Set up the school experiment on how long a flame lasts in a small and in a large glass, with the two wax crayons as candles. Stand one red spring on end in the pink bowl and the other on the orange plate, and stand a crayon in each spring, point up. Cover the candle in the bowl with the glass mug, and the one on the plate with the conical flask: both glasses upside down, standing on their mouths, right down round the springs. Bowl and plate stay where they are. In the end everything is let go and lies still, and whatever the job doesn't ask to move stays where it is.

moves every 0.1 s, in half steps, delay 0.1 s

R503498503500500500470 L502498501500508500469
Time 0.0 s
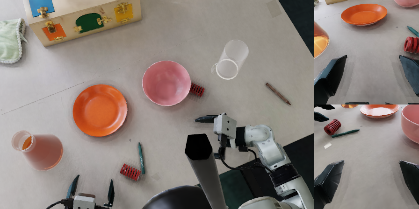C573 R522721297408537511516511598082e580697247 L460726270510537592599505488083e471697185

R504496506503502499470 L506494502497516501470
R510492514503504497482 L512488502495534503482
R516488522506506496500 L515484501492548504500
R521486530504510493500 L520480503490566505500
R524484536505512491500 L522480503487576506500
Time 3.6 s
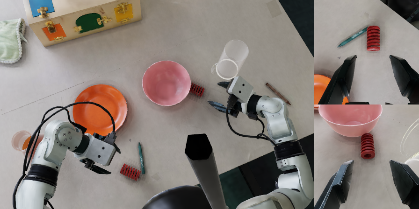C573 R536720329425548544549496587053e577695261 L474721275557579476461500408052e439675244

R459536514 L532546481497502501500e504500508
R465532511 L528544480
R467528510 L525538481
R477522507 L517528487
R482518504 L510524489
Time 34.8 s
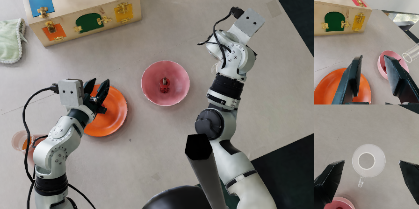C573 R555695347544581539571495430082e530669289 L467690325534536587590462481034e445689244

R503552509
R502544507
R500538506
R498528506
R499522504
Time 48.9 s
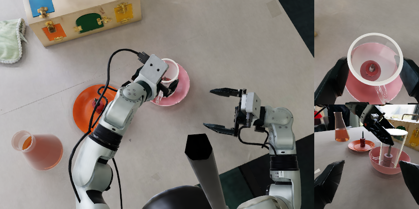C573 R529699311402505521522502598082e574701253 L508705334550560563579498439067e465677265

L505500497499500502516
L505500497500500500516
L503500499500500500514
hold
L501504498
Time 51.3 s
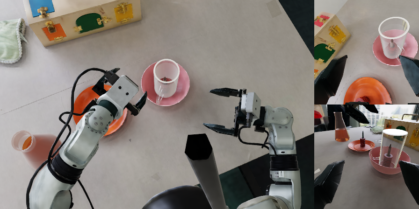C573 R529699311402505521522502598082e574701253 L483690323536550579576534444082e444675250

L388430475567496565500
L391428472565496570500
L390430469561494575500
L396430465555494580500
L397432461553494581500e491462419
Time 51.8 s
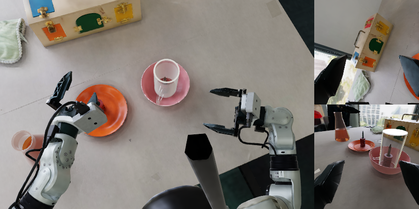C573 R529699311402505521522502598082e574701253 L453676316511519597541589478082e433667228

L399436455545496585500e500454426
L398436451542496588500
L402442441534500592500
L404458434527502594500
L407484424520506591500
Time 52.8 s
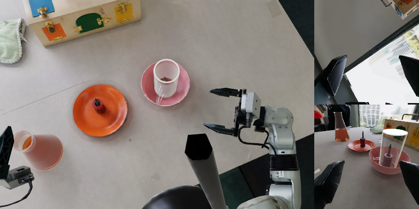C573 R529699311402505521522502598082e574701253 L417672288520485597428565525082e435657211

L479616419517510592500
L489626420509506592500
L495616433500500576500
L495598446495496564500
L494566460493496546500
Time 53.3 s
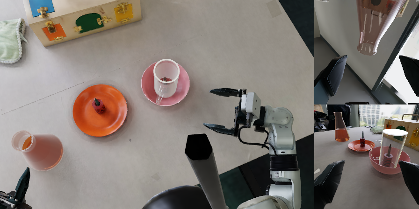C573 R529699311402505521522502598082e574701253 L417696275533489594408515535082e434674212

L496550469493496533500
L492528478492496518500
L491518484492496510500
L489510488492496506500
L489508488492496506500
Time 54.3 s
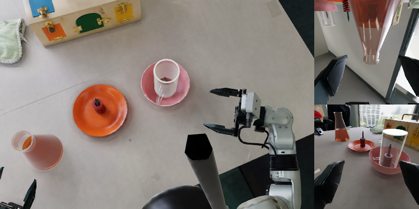C573 R529699311402505521522502598082e574701253 L417702271534497594406503534082e435679211

hold
hold
hold
hold
L504500508
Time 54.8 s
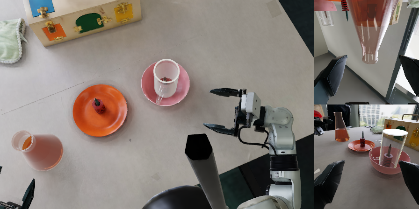C573 R529699311402505521522502598082e574701253 L417702271533497594406503533082e435679211

L506500515
L513500530
L516500541
L522500554
L522500560
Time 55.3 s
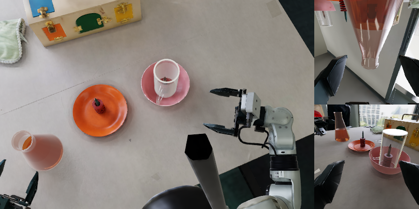C573 R529699311402505521522502598082e574701253 L419702277533496594406503533082e435679213

L525502557
L523504552
L519504542
L517502537
L512500527501500498500
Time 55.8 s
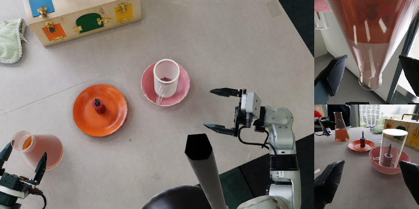C573 R529699311402505521522502598082e574701253 L423702288533497594406503533082e435680217

L510498520
L508498513503500499460
L506496508503502499460
L504494506502502501460
L504494506502502501460
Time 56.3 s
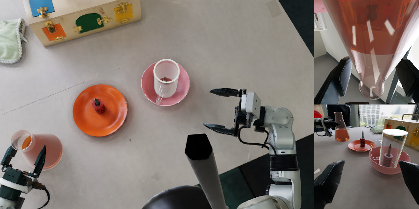C573 R529699311402505521522502598082e574701253 L423703290532497595405504532061e435680218

L504494506503500499460
L503494503503500499460
L501494503
L501496503
L501496503
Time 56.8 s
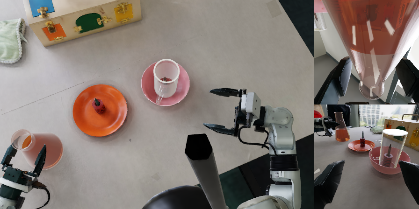C573 R529699311402505521522502598082e574701253 L424703290532497595405504532061e435680218

L499496502
hold
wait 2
L498488499501500503490
L498480499
L501462504503498497490
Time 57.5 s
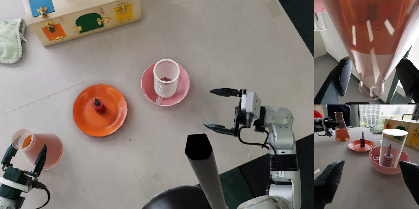C573 R529699311402505521522502598082e574701253 L424701290533498594406503533061e435679218

L502450507506496489490
L506440521513486462490
L509436535521478437490
L512442544525474420490
L512448544525476413490
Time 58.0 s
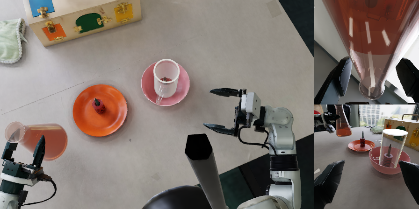C573 R529699311402505521522502598082e574701253 L425692295523485596406523526061e434676216

L515456543522478408490
L514458541521482408490
L518462540517488406490
L518460540516492408490
L525460540514496408490
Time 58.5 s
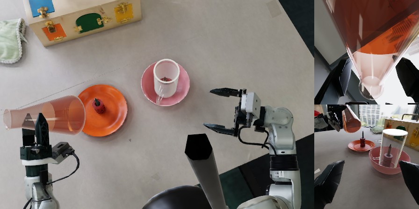C573 R529699311402505521522502598082e574701253 L428686305486470594444581518061e435682219

L531464538512500407490
L537468536510506408490
L541470535510510408490
L546474532507516410490e524540529
L549474531505520409490e528540530
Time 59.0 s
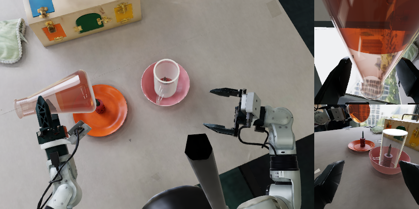C573 R529699311402505521522502598082e574701253 L434685312470483594503598519061e438688224

L550470527507522411490
L552472526506526413490
L556474523506528413490
L555474519506530413490
L558474515508532414490
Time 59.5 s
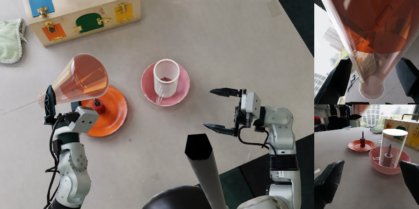C573 R529699311402505521522502598082e574701253 L444686319479505598568573511061e445696231

L559476513508534414490
L558478511510536415490
L556482510510536415490
L548488508512530428490
L541496503512526441490
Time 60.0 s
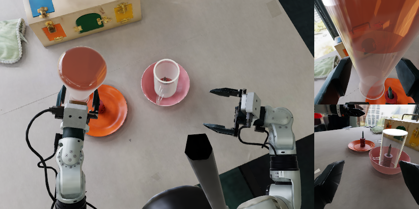C573 R529699311402505521522502598082e574701253 L457687322509510599599510491061e453702235

L525500500511516468490
L519498500511510487490
L517488499511506499490
L519480500513504500490
L519478500510504501490
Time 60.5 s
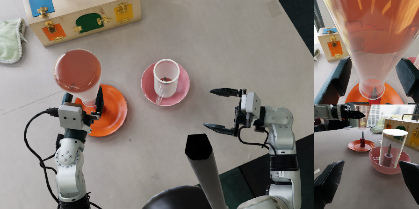C573 R529699311402505521522502598082e574701253 L458690322514508599599496486061e456705234

L517478499510504501490
L515478499510504501490
L517478499510504501490
L513480500508504501490
L508488501506504502490
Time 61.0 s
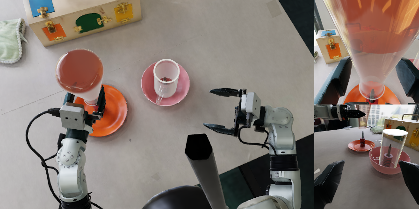C573 R529699311402505521522502598082e574701253 L460688322515504599599496485061e457705234

L504494501
L502494501
hold
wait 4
L498508499
L497514497
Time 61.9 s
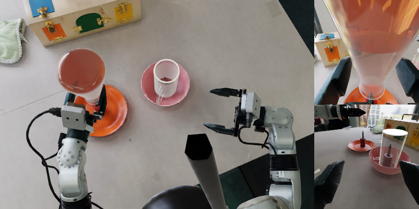C573 R529699311402505521522502598082e574701253 L461688322516503599599497484061e457705234

L497526495
L498538493
L499544496
L501544498
L503538499
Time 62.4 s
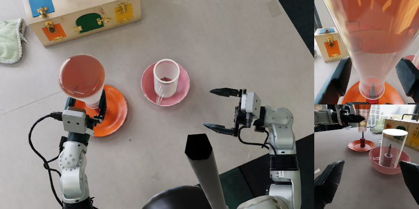C573 R529699311402505521522502598082e574701253 L460694321516503599599497484061e458706231

L503534499
L503524499
L503518499
L503510497
L505506497
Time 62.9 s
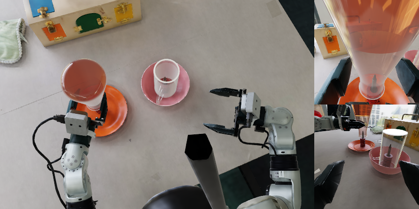C573 R529699311402505521522502598082e574701253 L460700321516503599599497484061e459707230

L505504497
L505504497
L503502497
L503504497
hold
hold
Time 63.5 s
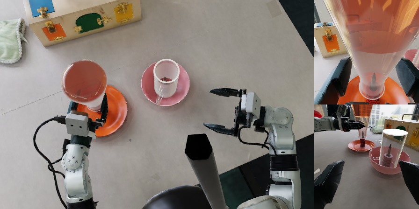C573 R529699311402505521522502598082e574701253 L460700321516503599599497484061e460708229

hold
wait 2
L500504500
L503508499
L501514498
L500520500
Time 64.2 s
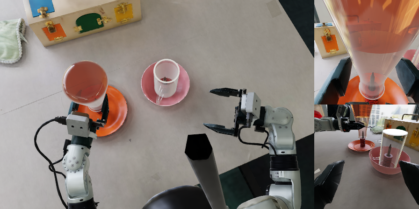C573 R529699311402505521522502598082e574701253 L461701320516502599599497484061e460708229

L497518501
L499518502
L498518499
L500518500
L500518500
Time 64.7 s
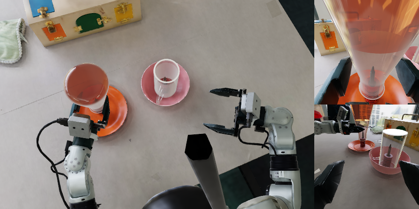C573 R529699311402505521522502598082e574701253 L460704320516502599599497484061e461708229

L499518502
L498518499
L498518499
L500518500
L499516502
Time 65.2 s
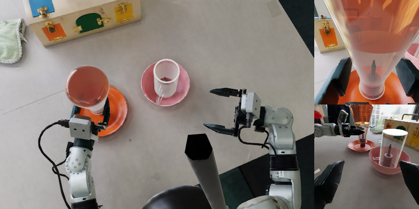C573 R529699311402505521522502598082e574701253 L460707320516502599599497484061e462709228

L500518500
L500520500
L502518501
L500518500
L500518500
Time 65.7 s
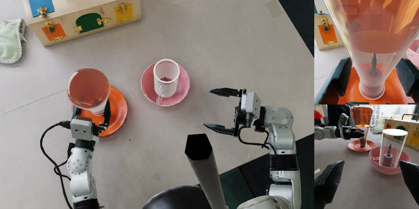C573 R529699311402505521522502598082e574701253 L460711320516502599599497484061e462709229

L500516500
L502518501
L502518501
L502518501
L500514500
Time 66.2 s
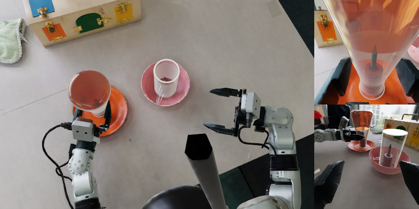C573 R529699311402505521522502598082e574701253 L460713320516502599599497484061e463709229

L501512503
L501512503
L499512502
L500510500496500499522
L500510500496500499522
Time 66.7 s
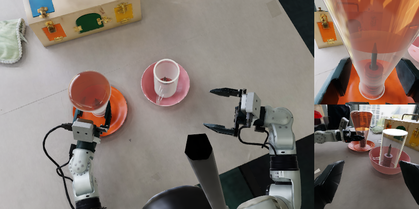C573 R529699311402505521522502598082e574701253 L460714320516500599599497484062e463709229

L500512500496500499518
L500514500494500498500
L500512500
L500510500
L500506500
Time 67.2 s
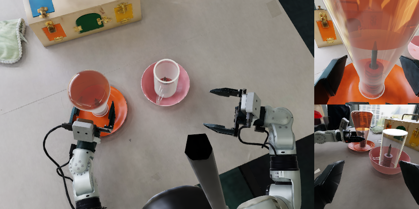C573 R529699311402505521522502598082e574701253 L460714321516501599599497484081e463709229

hold
hold
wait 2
L498500487
L496498473
L492494449
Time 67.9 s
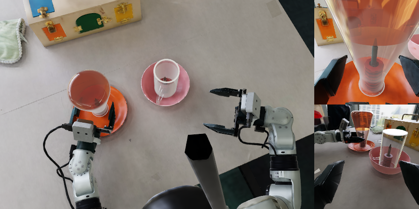C573 R529699311402505521522502598082e574701253 L460716319516503599599497484081e463709226

L487488432
L484484421
L485482419
L486480428
L488482437
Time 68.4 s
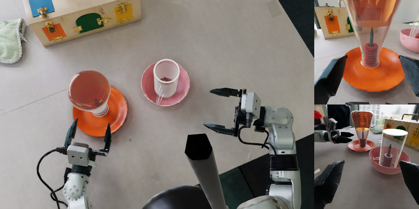C573 R529699311402505521522502598082e574701253 L458716304516504599599497484081e463709214

L490484454
L491488465
L492490480
L494496487
L496498494
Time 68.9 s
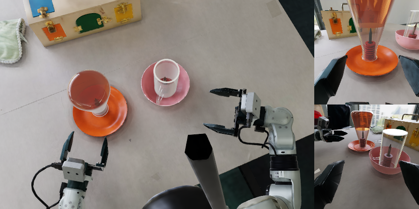C573 R529699311402505521522502598082e574701253 L457713296517502599599497483081e463708206

L496500494
L496500494
L496500494
L495500496
L497500497
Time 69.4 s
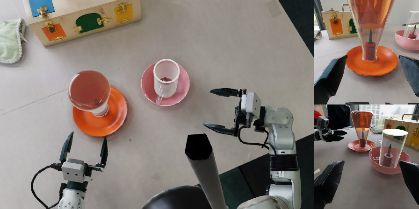C573 R529699311402505521522502598082e574701253 L456713296516502599599497484081e463708206

hold
hold
hold
hold
hold
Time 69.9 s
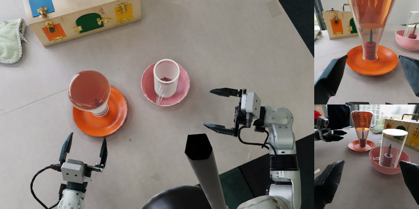C573 R529699311402505521522502598082e574701253 L456713296516502599599497484081e463708206

hold
hold
hold
hold
hold
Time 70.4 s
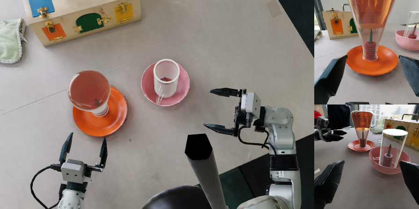C573 R529699311402505521522502598082e574701253 L456713296516502599599497484081e463708205

hold
hold
hold
hold
